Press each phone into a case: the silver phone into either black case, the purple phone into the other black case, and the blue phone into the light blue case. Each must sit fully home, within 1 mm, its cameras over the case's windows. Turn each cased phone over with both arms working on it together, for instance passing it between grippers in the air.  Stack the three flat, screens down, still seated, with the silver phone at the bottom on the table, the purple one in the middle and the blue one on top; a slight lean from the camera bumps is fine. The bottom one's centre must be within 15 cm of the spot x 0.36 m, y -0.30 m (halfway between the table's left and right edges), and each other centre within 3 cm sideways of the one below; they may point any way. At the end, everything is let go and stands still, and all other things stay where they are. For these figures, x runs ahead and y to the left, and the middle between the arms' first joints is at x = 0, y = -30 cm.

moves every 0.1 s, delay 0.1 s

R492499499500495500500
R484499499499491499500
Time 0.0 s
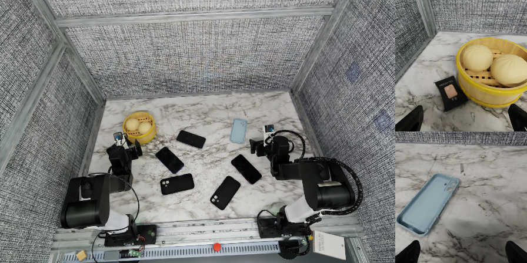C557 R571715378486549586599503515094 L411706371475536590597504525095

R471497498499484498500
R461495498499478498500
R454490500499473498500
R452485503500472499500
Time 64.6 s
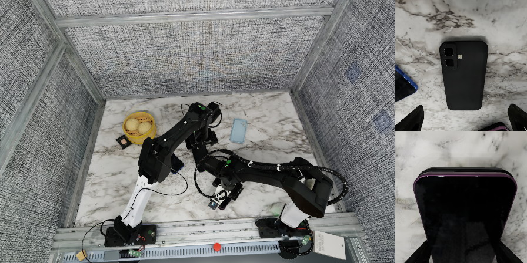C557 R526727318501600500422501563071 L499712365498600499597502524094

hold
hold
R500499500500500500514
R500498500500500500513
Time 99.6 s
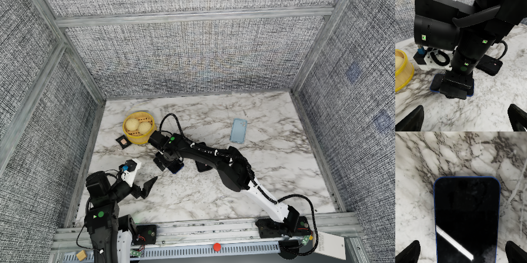C557 R460726358477594524572499569094 L448686327556537574579500439094

R503511500
R503511500
R503508500
R501505500
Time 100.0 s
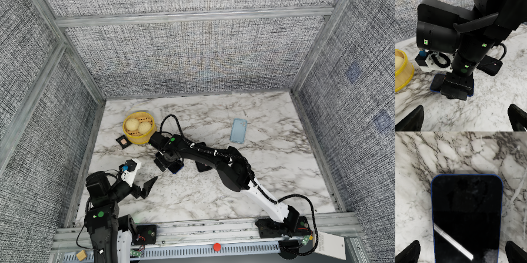C557 R460728358478595524572499569094 L448686327556537574579500439094

R501503500
hold
hold
hold
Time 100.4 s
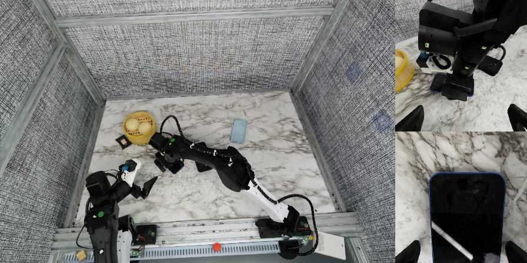C557 R460729358478595524572499570094 L448686327556537574579500439094

hold
R501500501500500500466
R501500501500500500466
R501500501500500500482
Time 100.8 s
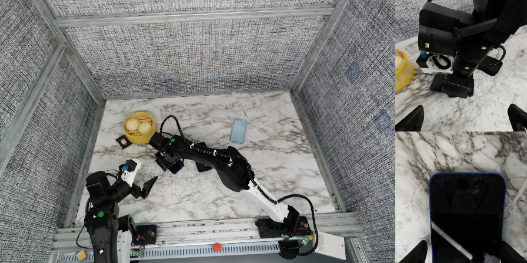C557 R461729358478595524572499570071 L448686327556537574579500439094

R500499500500500500490
R500499500500500500490
R500499500500500500490
R500499501
R500499500
R501486501
R501473501500501500490
R513458505500508500490
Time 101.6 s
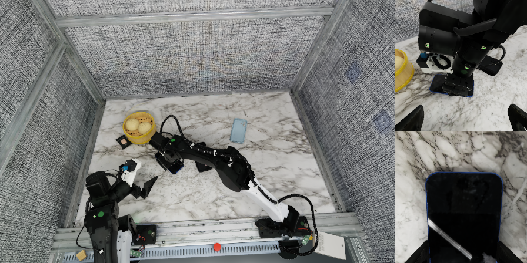C557 R461728358479595523572499570071 L448686327556537574579500439094

R523444511501515501490
R534449514502518502490
R540448518504519504490
R540447519506518506490
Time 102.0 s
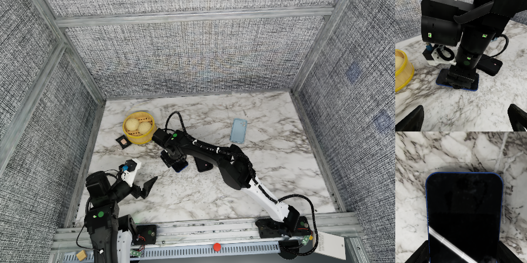C557 R471725360488597521580497560071 L448686327556537574579500439094

R537451521507517507490
R533459522508517507490
R533466521508516507490
R535470521508516506490
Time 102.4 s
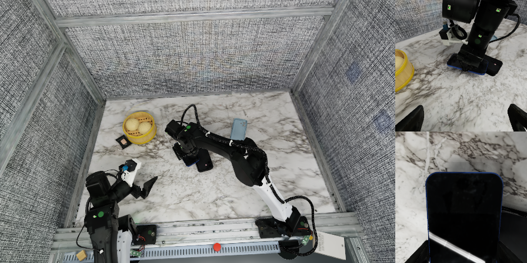C557 R486721366491597523589497546071 L448686327556537574579500439094

R535469522508516506490
R533467524509516507490
R533467524509517506490
R535469523509517506490
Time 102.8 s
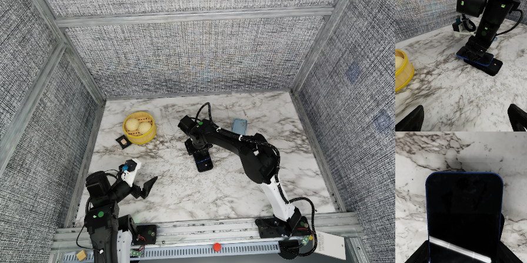C557 R499721371495597524595496532071 L448686327556537574579500439094

R535471523509516505490
R536473522509516505490
R536473523509516504490
R536473523509516504490
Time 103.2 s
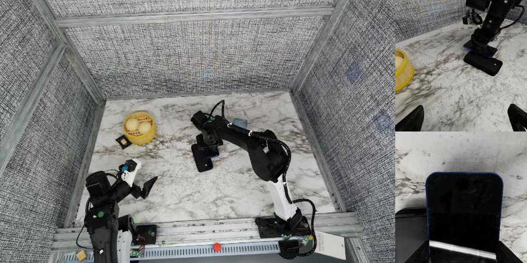C557 R513722376499597525599496517071 L448686327556537574579500439094

R536474523509516504490
R537474523509516504490
R537475523509516503490
R538475523509515503490
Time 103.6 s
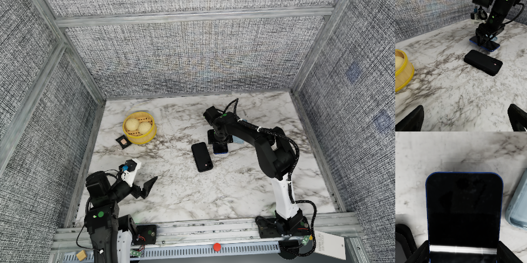C557 R526723382503597526600497501071 L448686327556537574579500439094

R537476522509515502490
R534476520509514502490
R524474517509511502490
R519476515509509502490
